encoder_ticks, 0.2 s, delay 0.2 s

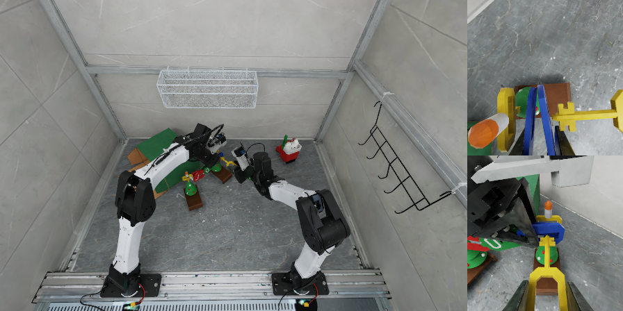R joints 22 98 56 19 -22 -9, 429 -60 158, 64 67 -37, 72 -69 -1, 35. L joints -28 125 114 -47 10 16, 471 18 140, 37 -41 -83, -73 -68 1, 25. Camera -124 -42 876, 65 -2 -76, -1 -100 2
2298,3168,2680,2269,1792,1942,35,1728,3470,3347,1512,2167,2230,25

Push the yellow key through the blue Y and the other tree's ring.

2300,3176,2683,2272,1795,1943,0,1728,3470,3347,1512,2167,2230,12
